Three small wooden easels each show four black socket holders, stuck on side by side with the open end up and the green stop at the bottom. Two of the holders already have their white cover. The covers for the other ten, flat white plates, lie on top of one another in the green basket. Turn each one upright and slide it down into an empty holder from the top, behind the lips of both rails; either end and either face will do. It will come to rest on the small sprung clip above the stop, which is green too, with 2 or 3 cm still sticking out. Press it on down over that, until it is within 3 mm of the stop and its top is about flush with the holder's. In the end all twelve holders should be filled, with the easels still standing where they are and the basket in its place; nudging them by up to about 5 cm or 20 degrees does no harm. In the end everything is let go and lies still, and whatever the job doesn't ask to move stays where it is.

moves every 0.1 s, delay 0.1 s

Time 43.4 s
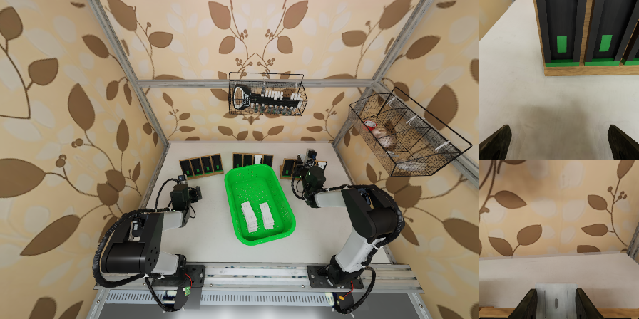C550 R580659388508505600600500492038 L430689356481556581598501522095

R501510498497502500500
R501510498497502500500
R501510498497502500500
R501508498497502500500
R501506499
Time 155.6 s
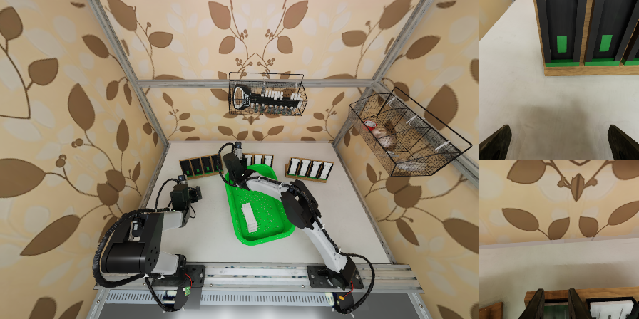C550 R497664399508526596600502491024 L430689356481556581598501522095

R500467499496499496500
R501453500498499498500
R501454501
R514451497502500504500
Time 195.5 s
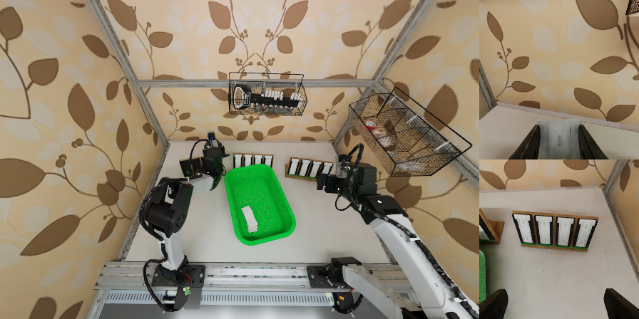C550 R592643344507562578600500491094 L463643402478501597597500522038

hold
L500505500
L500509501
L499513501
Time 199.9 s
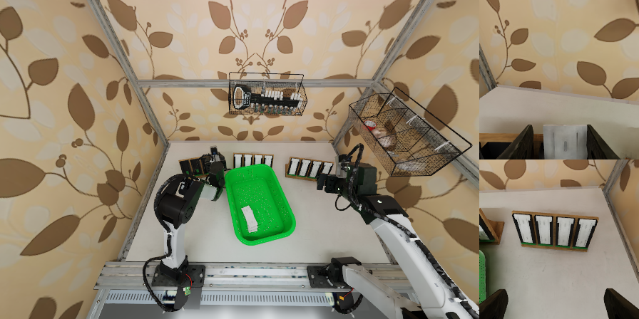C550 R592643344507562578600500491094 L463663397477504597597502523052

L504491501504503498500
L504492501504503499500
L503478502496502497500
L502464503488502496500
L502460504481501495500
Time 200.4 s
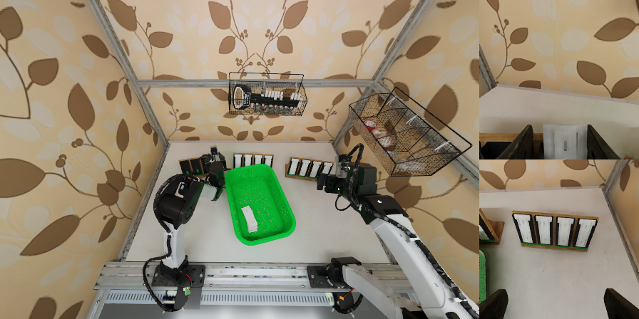C550 R592643344507562578600500491094 L463662396477507597597503523052

L501457504478501493500
L501474501483500495471
L500497497486500497471
L499510495490500499484
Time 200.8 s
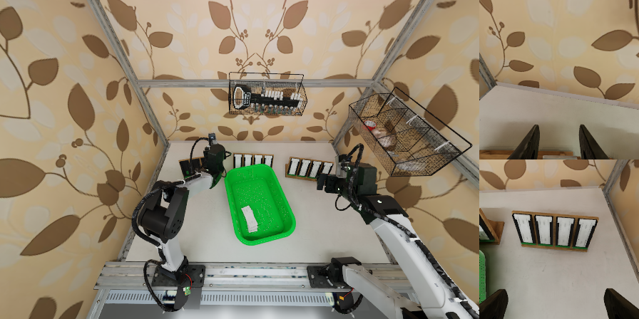C550 R592643344507562578600500491094 L464649399478522595598501522032

L500504497494501499500
L501494499
L501489501
L499496507
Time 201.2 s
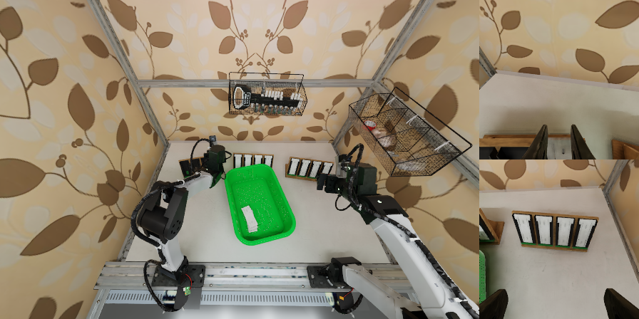C550 R592643344507562578600500491094 L464655397479532592598504521024

L498503513502500498500
L499511510
L501520507501500498500
L504524501
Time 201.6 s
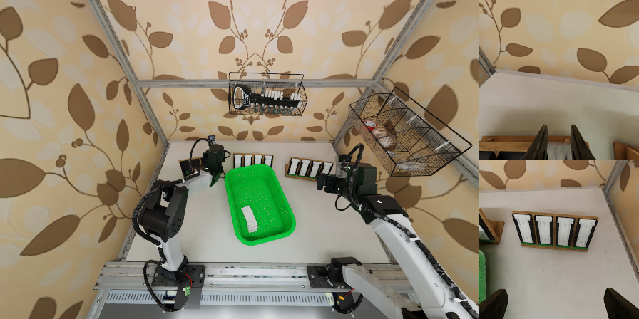C550 R592643344507562578600500491094 L463656399479532592598503522024

L504525496
L503521496
L504521496
L503524495
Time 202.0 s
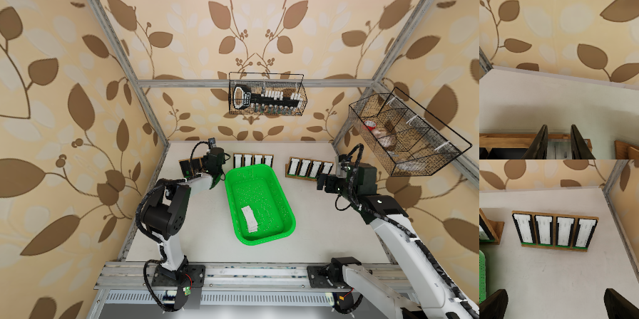C550 R592643344507562578600500491094 L462660398479531593598501522024

L503527494
L502528494
L503529493497500502500
L503527493497500502500
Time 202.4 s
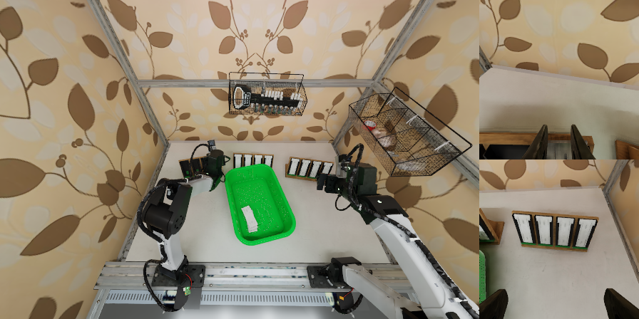C550 R592643344507562578600500491094 L462662398479530593598499522024

L504526493
L504525493
L504523494
L504524494497500502500
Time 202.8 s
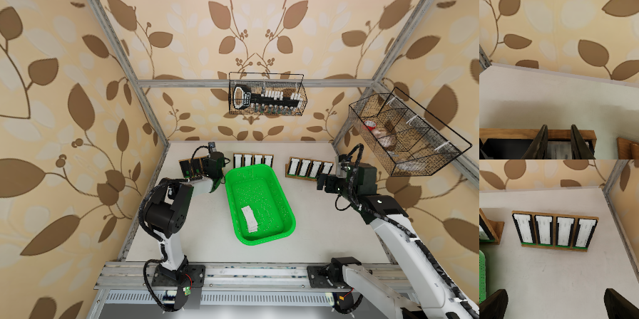C550 R592643344507562578600500491094 L462664397479529593597499522024

L504524494497500502500
L504524494496500502500
L504524494496500502500
L504524494495500502500
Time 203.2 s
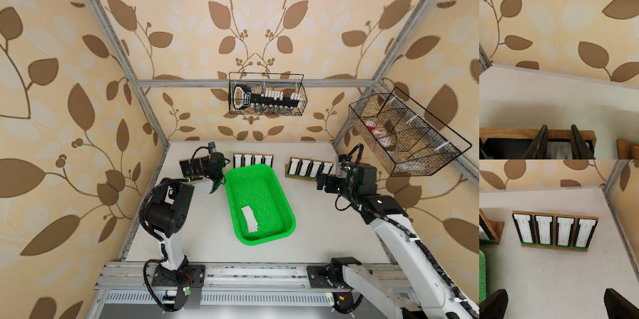C550 R592643344507562578600500491094 L462664397478528594597499523024

L504523494495501502500
L503523494494501502500
L503523494493502502500
L503523495492502503500
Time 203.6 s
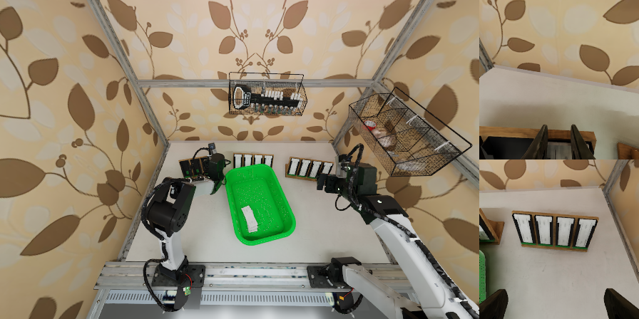C550 R592643344507562578600500491094 L462664397477525594597498525024

L503523495492502503500
L503523495492502503500
L502509496492502503500
L502495496491502503500
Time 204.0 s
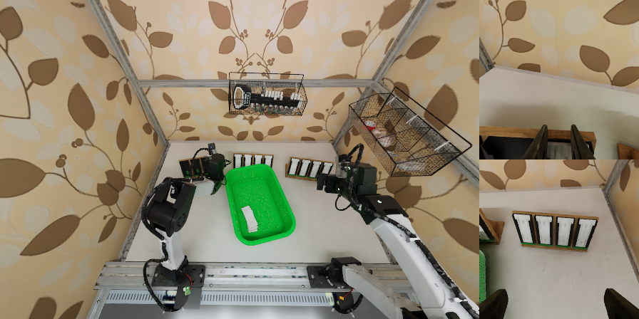C550 R592643344507562578600500491094 L462664397476524594597497525024

L502472497491502503500
L502450498492502502500
L509446486492501499500
L515442476494500496500
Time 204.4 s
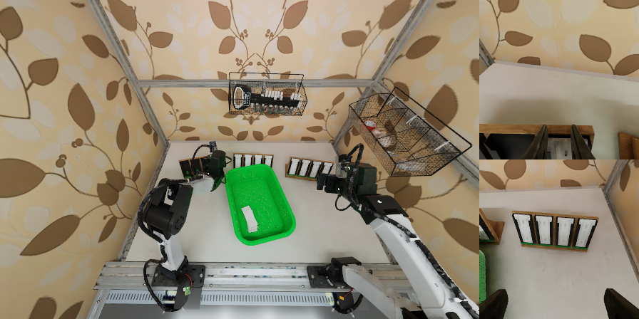C550 R592643344507562578600500491094 L463663396477535591597504523024

L520445466495498495500
L512453474498497495500
L508459474497494495500
L507463471496493495500
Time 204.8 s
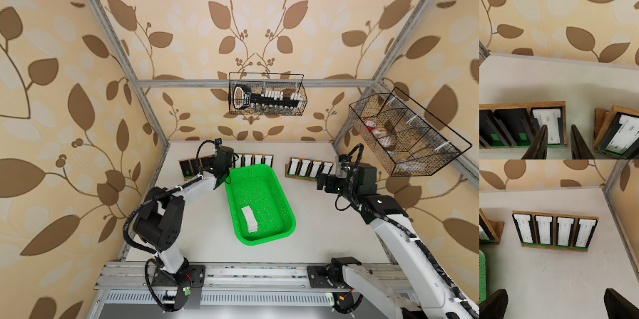C550 R592643344507562578600500491094 L472656387481546587598504519024

L511460465495492494500
L509457471499493494500
L508460470499493494506
L506468468498492494506
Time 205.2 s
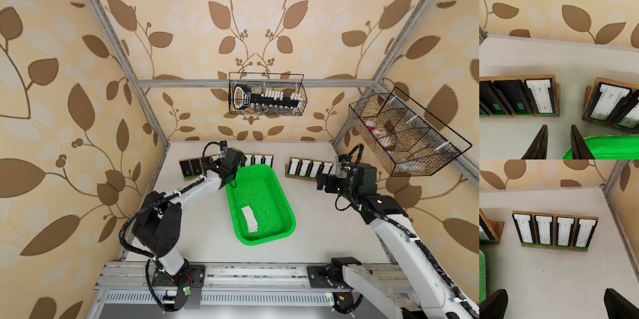C550 R592643344507562578600500491094 L479656377480557580598505521024

L509472464496492494500
L508470471499493494500
L507472472499492494507
L506477471498491494507
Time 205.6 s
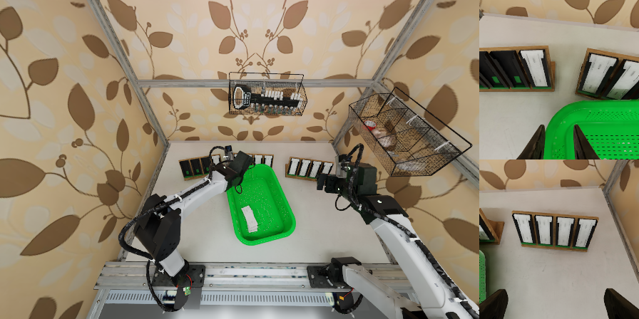C550 R592643344507562578600500491094 L485657366480566572597505523030

L510480467497492494500
L507481475498493495500
L507487475497493495507
L509493475496493495507
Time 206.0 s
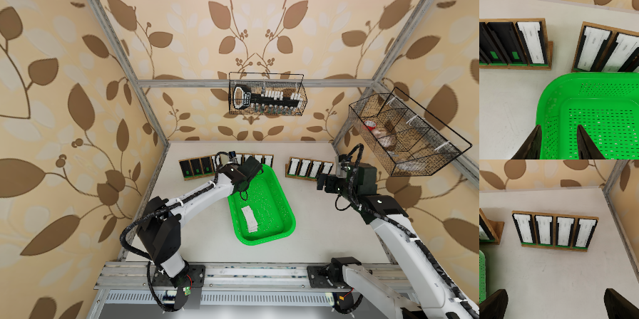C550 R592643344507562578600500491094 L490657356479572566596504526037

L514499470494493494500
L513498476495495495500
L513500476494495494507
L514500475494494494507
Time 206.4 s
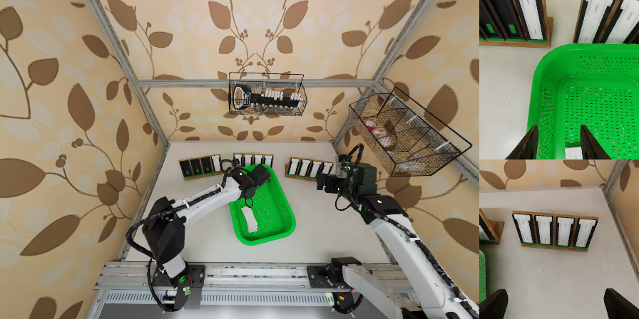C550 R592643344507562578600500491094 L494661347478578559595505529043

L518503471493495493500
L515501476494496494500
L514502476493495494507
L513502477493494494507
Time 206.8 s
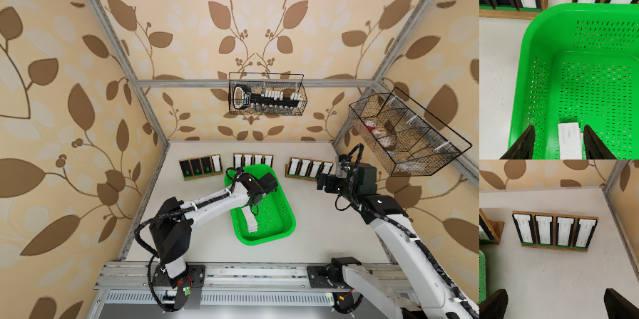C550 R592643344507562578600500491094 L500667338480583552595504531050

L516503476493495494500
L515502478494496495500
L510496485496496495500
L508494489497496496500
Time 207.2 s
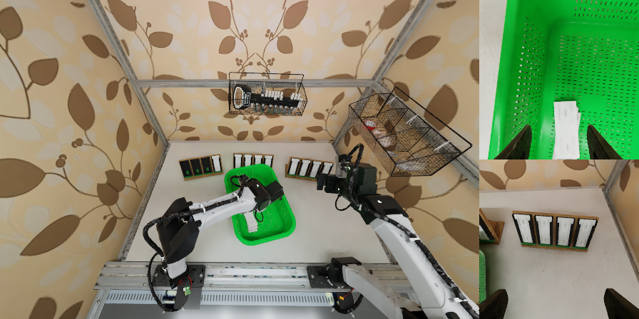C550 R592643344507562578600500491094 L505672330480588544594504534054

L507492492498497496500
L507492492498498496500
L507493493498498497500
L506492494499498497500
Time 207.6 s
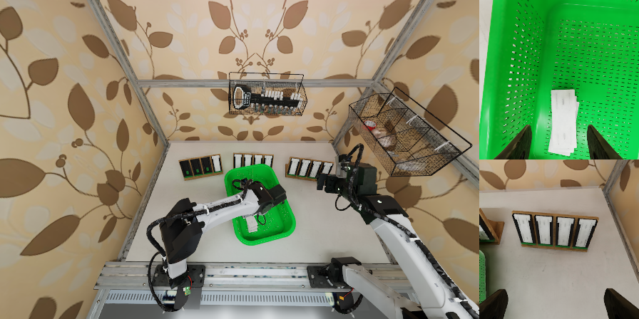C550 R592643344507562578600500491094 L507674326481590540593503536054

L505492495499498498500
L505491495499499497500
L504491496499499497500
L503490498
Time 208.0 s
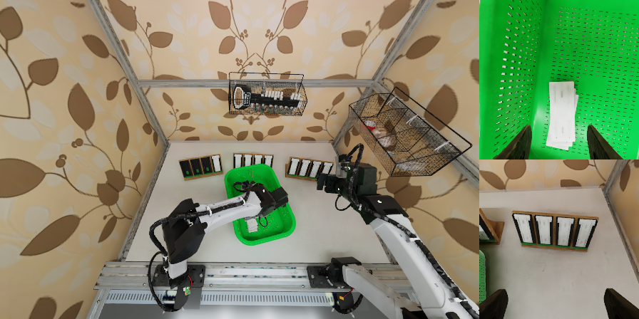C550 R592643344507562578600500491094 L509676323482591537593504536054

L502490500
L501489501
L501489502
L501489502
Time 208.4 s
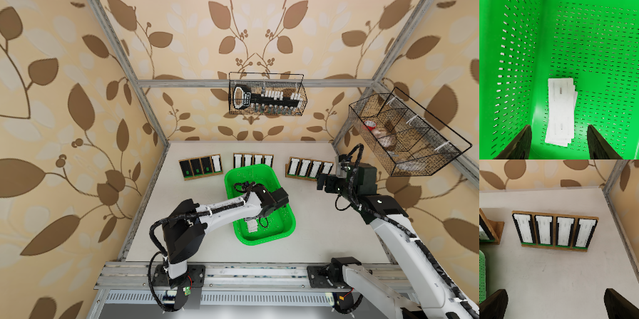C550 R592643344507562578600500491094 L509676323483592536593503537054

L500489502
L501489502
L500491502
L500493501
L499495501
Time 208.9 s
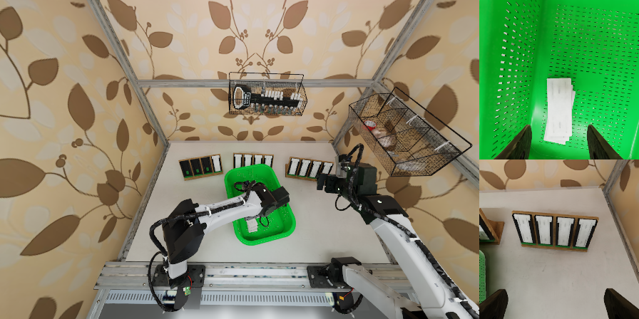C550 R592643344507562578600500491094 L510674323483592537593502537055

L499496501
L500496501
L500496501
L500496501
L500497501
L500497501
L500497501
L500498501
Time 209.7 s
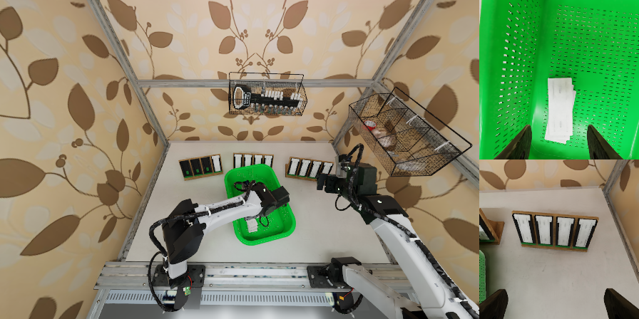C550 R592643344507562578600500491094 L509674323483592536593502537055

hold
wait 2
L498509505
L496517509
L494529514501499500500
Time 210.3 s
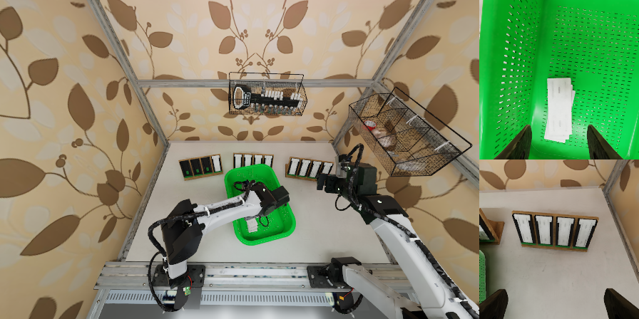C550 R592643344507562578600500491094 L510673323484592537593501537055

L491536516
L493536516
L497529513
L499529509
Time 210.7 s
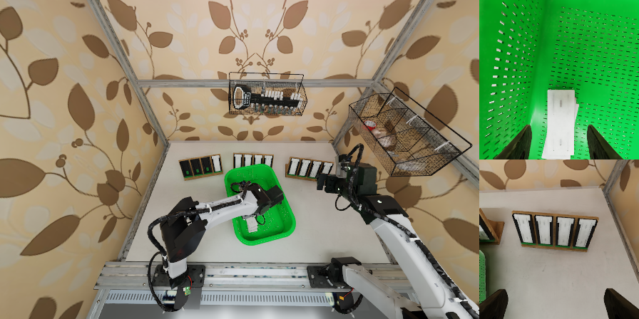C550 R592643344507562578600500491094 L507680327484591538592499540055

L499530506
L497533505499502503500
L496532504498502503500
L495529504498501503500
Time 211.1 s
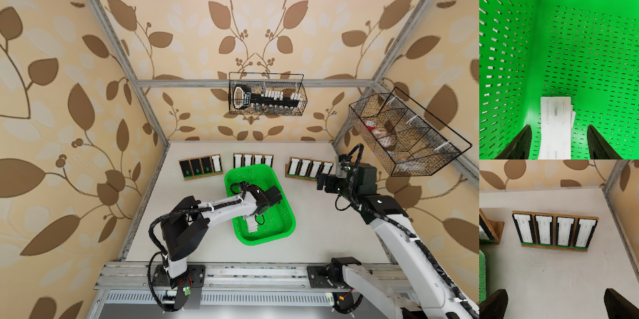C550 R592643344507562578600500491094 L508684329486591539592497539055

L496525503498501503500
L496525501498501504500
L496526499498502504500
L494528499497502505500
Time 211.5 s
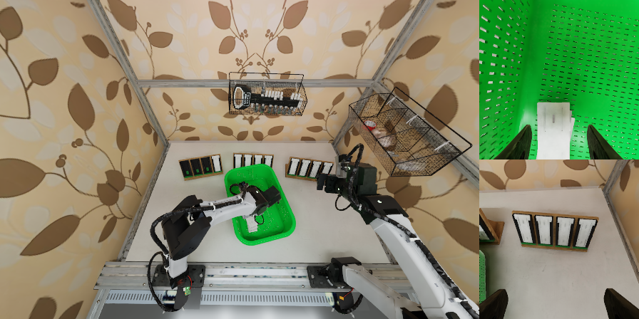C550 R592643344507562578600500491094 L508686330487591540592496539055

L494527499497502505500
L495523499497501504500
L495521499497501504500
L494520498497501504500
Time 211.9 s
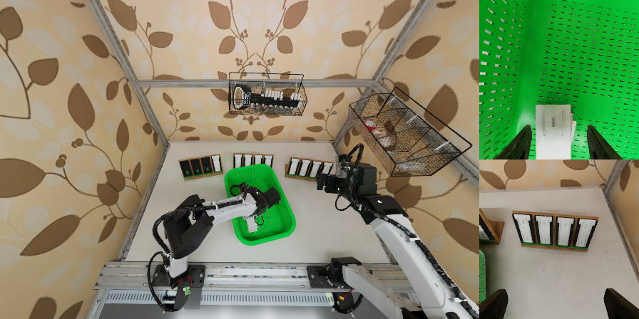C550 R592643344507562578600500491094 L508688330487591540592496539055

L494519498497501504500
L494519498497501505500
L494517498497501504500
L496510499499501502500
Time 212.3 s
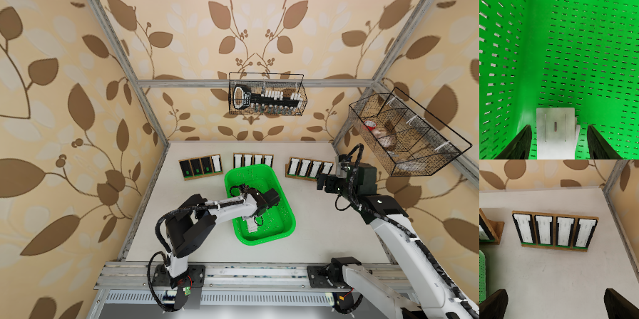C550 R592643344507562578600500491094 L507691330485591538592499539055

L498503499
hold
L502498501
L501498500
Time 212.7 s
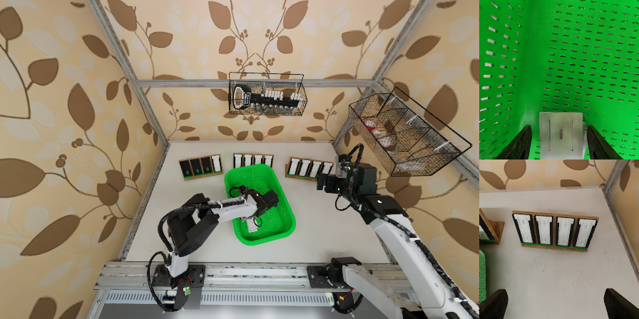C550 R592643344507562578600500491094 L506693329484591538593501538055

L501498500
L501498500
L500498500
L501498500
L501498500
L500498500
L500498500
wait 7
L500498500
L500497500
L500497500
L500498500
hold
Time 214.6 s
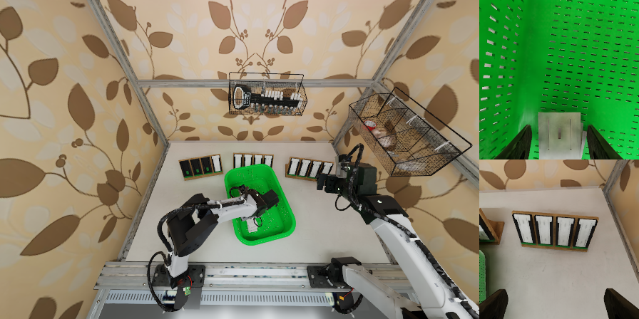C550 R592643344507562578600500491094 L506693329485591538593500538055

hold
hold
L500499500500500500479
L501499500500500500479
L501499500500500500488
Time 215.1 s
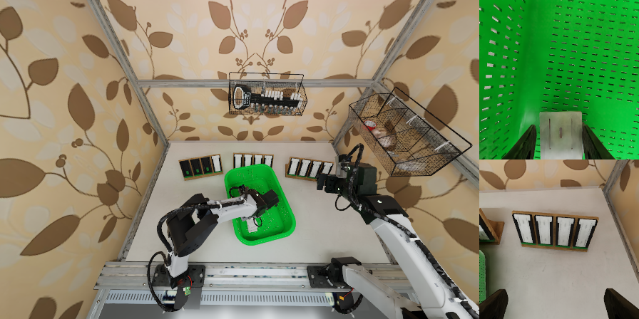C550 R592643344507562578600500491094 L506693329484591538593500538042

hold
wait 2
L501486501500500500506
L501473501
L500455502
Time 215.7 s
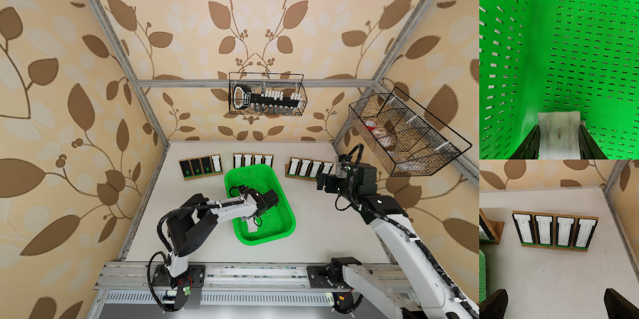C550 R592643344507562578600500491094 L506691329484591537593501538038

L497444502502500500500
L490438503503501502500
L483437504504501505500
L468447515507503508500
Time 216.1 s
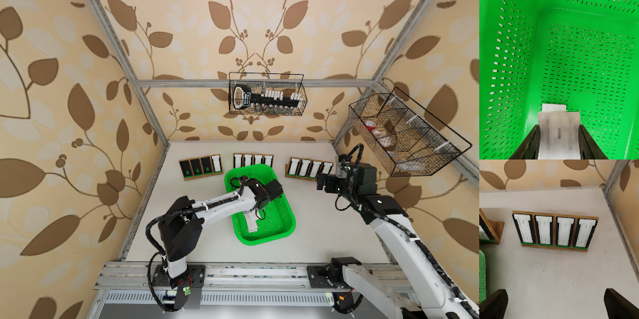C550 R592643344507562578600500491094 L508673331488590541593495538038

L455456525511503510500
L450471530512504511500
L454482530512505511500
L461491529512506510500
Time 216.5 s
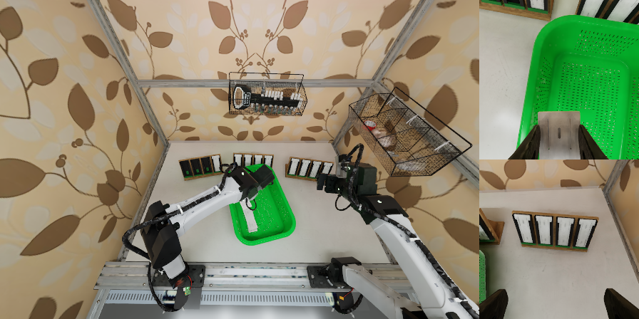C550 R592643344507562578600500491094 L496657338484585551593496537038

L478498522509505508500
L480497526510505506500
L478495530512506505500
L471494533513506505500
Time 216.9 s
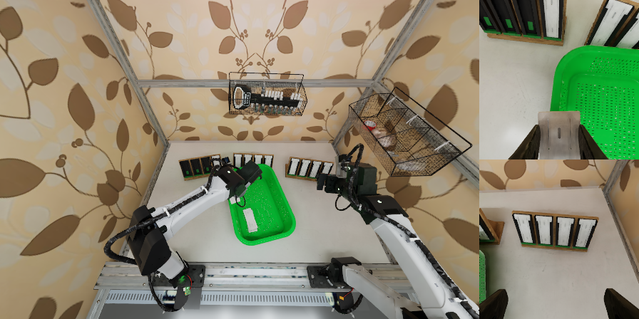C550 R592643344507562578600500491094 L486655344480579557594500533038

L478493528512504503500
L482492529513505503500
L481493532514505504500
L475495535514506504500
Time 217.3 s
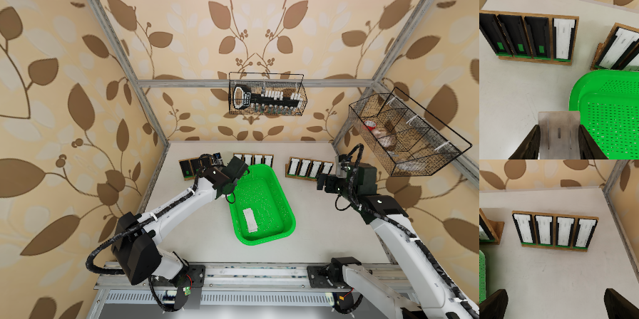C550 R592643344507562578600500491094 L476653350479573565595501531038

L480493530512504503500
L483491530514505502500
L486490530514506502500
L484492530513506502500
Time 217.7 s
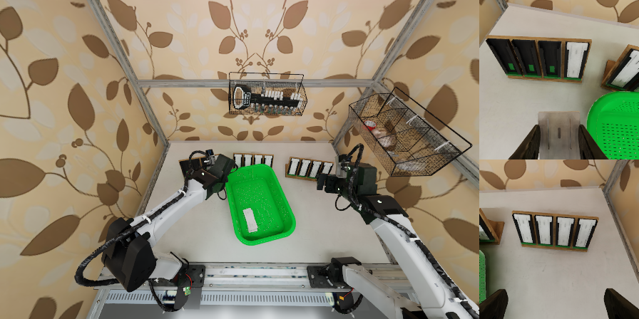C550 R592643344507562578600500491094 L467652357477567571596503529038

L485491530513505501500
L495492524511506500500
L499493520510507499500
L500492519509506499500
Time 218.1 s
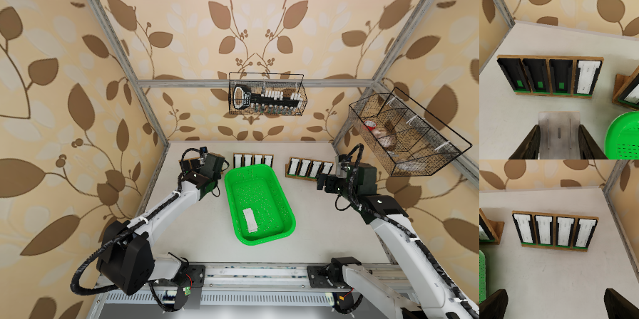C550 R592643344507562578600500491094 L460652363475561576596505528038

L498493518509505498500
L498493517509504498500
L499495515508504498500
L500494514508504498500
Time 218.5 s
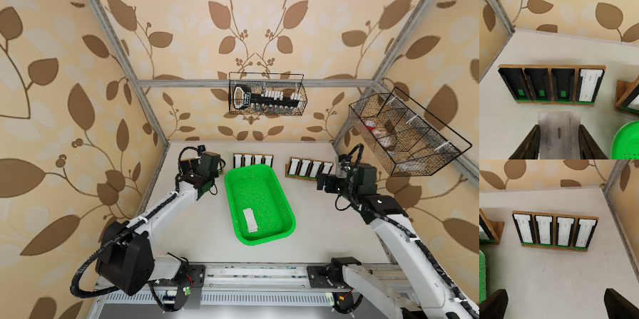C550 R592643344507562578600500491094 L457651366476558578596505526038

L500493514508504498500
L500493513508504498500
L502494512507504498500
L505494510507504498500
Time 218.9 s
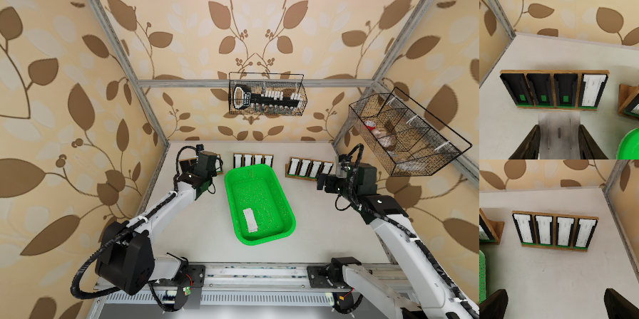C550 R592643344507562578600500491094 L455651368476556580597505525038

L506495509506503497500
L506495508506503497500
L505496507505503497500
L505496507505503497500
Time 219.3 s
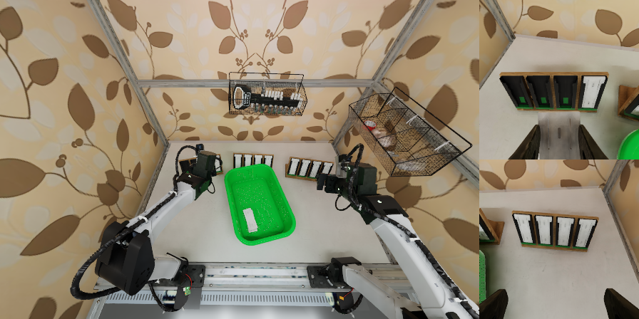C550 R592643344507562578600500491094 L455650368477555580597505524038

L504495507505502498500
L504494506505501498500
L503494505504501498500
L502496503
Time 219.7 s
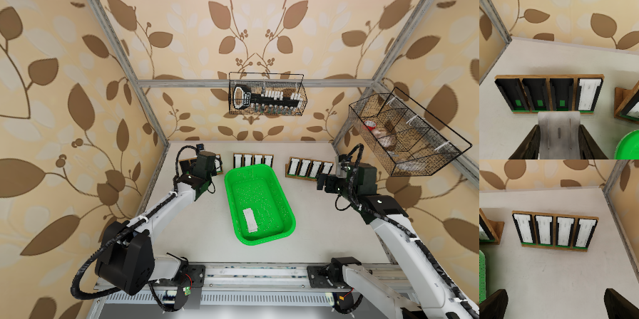C550 R592643344507562578600500491094 L456650369480553582597502523038

L501498501
L499500500
hold
hold
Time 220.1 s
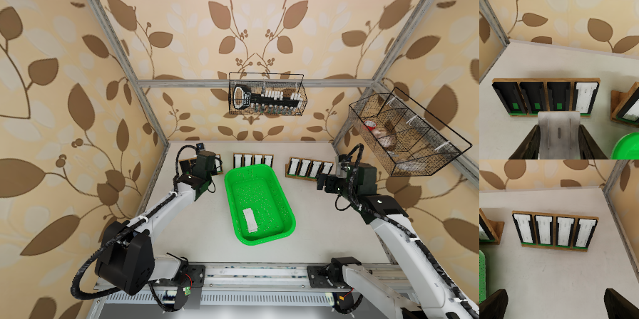C550 R592643344507562578600500491094 L456649370481552583598501522038

hold
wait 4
L498496508504500502500
L496491516509500503500
L494485527516500504500
